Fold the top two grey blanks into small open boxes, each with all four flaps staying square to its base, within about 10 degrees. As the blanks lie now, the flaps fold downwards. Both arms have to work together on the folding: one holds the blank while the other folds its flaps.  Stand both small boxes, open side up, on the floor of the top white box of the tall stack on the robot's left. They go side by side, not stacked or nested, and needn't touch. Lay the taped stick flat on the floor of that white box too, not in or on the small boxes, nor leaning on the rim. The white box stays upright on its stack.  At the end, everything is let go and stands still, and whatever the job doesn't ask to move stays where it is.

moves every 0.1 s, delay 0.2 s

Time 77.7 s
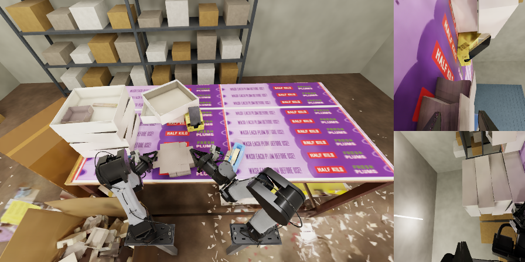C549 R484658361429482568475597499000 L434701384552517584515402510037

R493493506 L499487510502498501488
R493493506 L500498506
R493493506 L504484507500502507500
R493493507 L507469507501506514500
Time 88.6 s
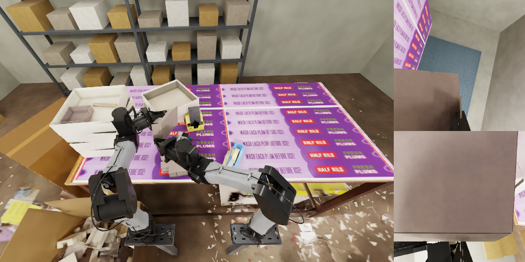C549 R446640362422506562494599484000 L459627393583498556481405525001

R507496515499501503500
R507497514
R507498514
R507497514
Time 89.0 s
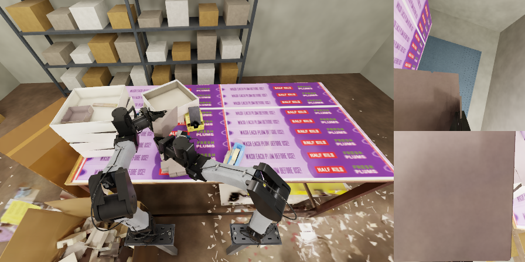C549 R445642366423507563495598483000 L459627393583498556481405525001

R507497513
R507496512500502503500
R502493498500502503500
R497490484500503503500
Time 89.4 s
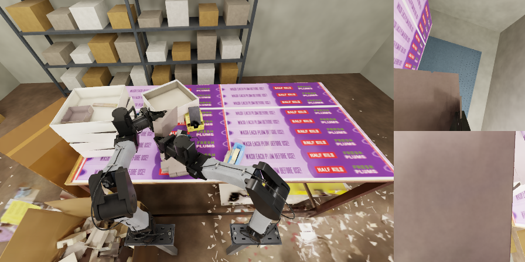C549 R445643366421507561496598483000 L459628393583498556481405525001

R498490485500503503500
R515491485500498504500
R536492491500494504500
R545492489500491505500
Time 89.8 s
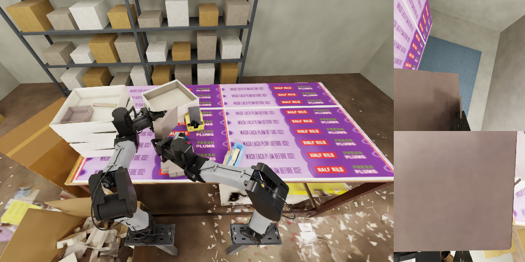C549 R443643363421507561496598483000 L459628393583498556481405525001

R545491500501486506500
R541496506502481506500
R531502506501482504500
R521506508500480503500
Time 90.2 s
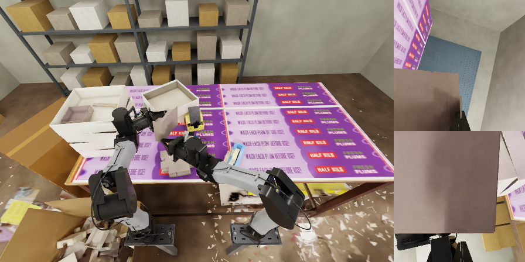C549 R456641364417504556493598484000 L459628393583498556481405526001

R514505514500479503500
R513510522500480503500
R511509526500479503500
R511503526500479504500
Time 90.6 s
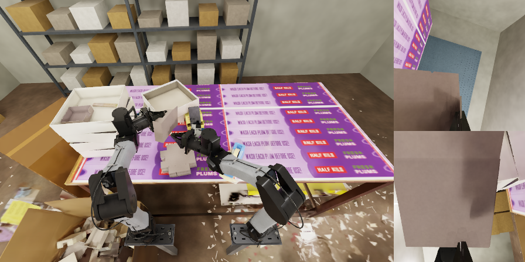C549 R464643372410500544493598484000 L459628393583498556481405526001

R512500525501480504500
R513501525501479503500
R512502524500480503500
R512502521500482503500
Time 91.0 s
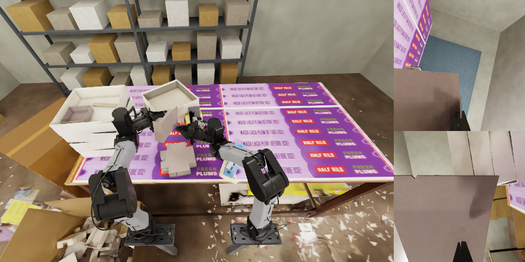C549 R467646384404497529492598484000 L459628393583498556481405526001

R510502513499485502500
R504500509499486501500
R500498508499488501500
R499498509500490501500
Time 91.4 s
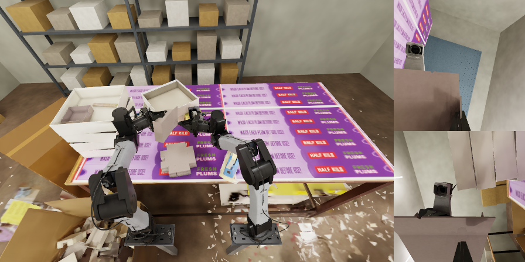C549 R469648393401494514492598483000 L459628393583498556481405526001

R501500508499492501500
R503501508499493501500
R504500508499494501500
R504500509499495501500
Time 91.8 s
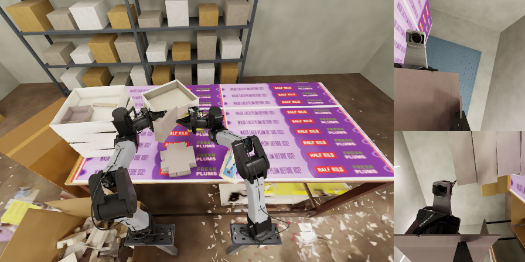C549 R466647396400493503493598484000 L459628393583498556481405526001

R504500509499496501500
R504501508498497501500
R506501506
R507501505
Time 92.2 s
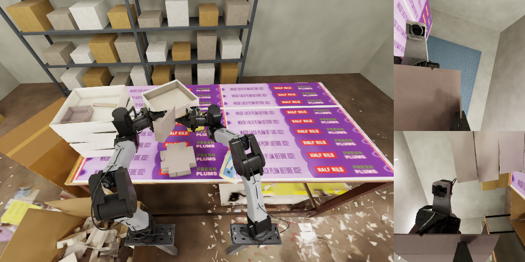C549 R465647397400492498492598484000 L459628393583498556481405526001

R508500504
R508499504
R508499504
R508499504
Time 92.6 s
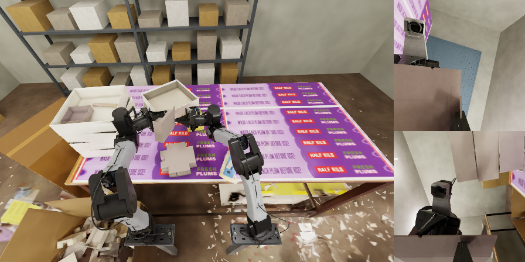C549 R464648398400492496492598483000 L459628393583498556481405526001

R507500504
R504501502
hold
hold
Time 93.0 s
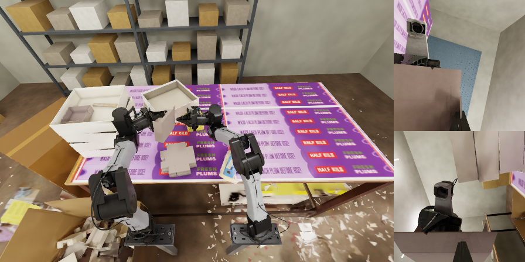C549 R466648399400491497492598482000 L459628393583498556481405526001

hold
R486499501
R473498502
R470497498
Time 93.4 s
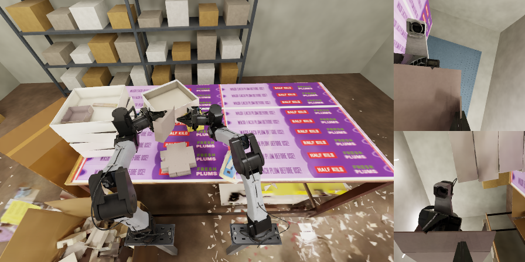C549 R466648399400491497492598482000 L459628393583498556481405526001

R468497489
R477497487
R485496488
R491496488
